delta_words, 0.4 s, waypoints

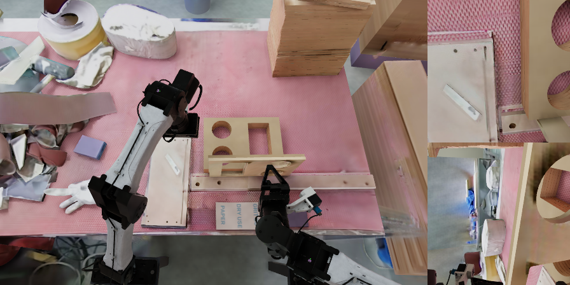R 153 680 177, -1 26 97, 8 96 -26, 80. L -86 740 332, 7 99 9, 100 -7 -6, 59. Camera 917, 1 93 38, 100 -1 0

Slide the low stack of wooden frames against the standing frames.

R left 4 up 1 away 3 tipnear 1 ccw 1 tipleft 5 close 1 L right 1 down 1 away 13 tipaway 3 ccw 1 open 1
